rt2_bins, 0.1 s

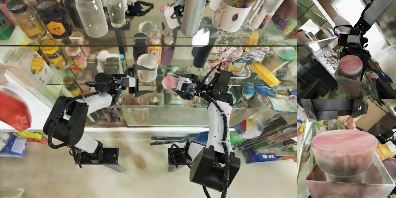R 267 -146 361, 48 85 -21, 73 -25 64, 61. L 242 -38 409, -13 -98 18, -80 -1 -60, 82. Camera -129 -29 951, 47 1 -88, 1 -100 0

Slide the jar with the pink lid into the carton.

0 128 128 128 128 128 128 94 128 128 128 128 128 128 30
